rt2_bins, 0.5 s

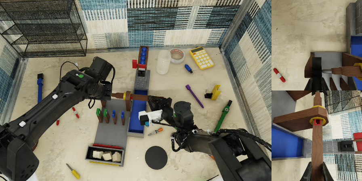R 373 -121 110, 77 58 -26, 36 -6 93, 18. L 399 80 140, 37 -6 -93, -17 -99 0, 16. Camera 19 -46 827, 49 -2 -87, -5 -100 -1

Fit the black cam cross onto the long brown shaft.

0 127 125 127 128 130 126 255 128 126 123 127 130 128 255
